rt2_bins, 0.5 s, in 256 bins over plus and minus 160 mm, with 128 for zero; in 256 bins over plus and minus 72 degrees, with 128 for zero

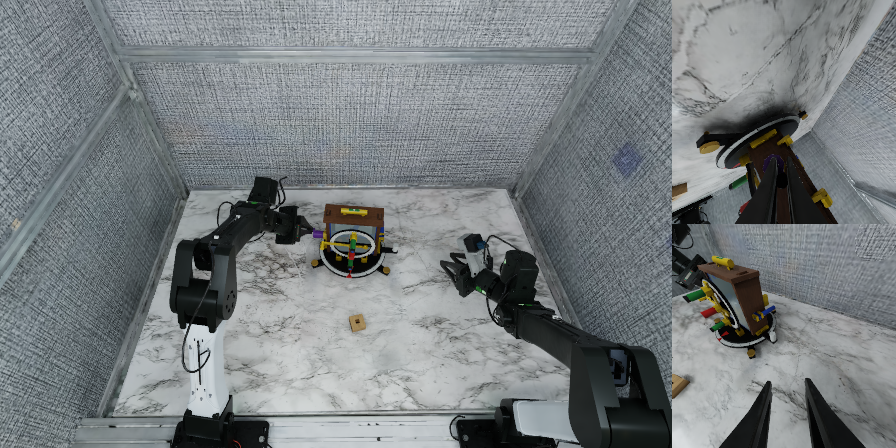R 367 -229 139, 77 52 -36, 56 -83 0, 33. L 501 136 95, 34 -62 -71, 86 -9 49, 11. Camera -119 60 885, 63 0 -78, -1 -100 0

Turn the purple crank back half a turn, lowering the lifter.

0 128 128 128 128 128 128 164 128 129 127 129 128 129 227
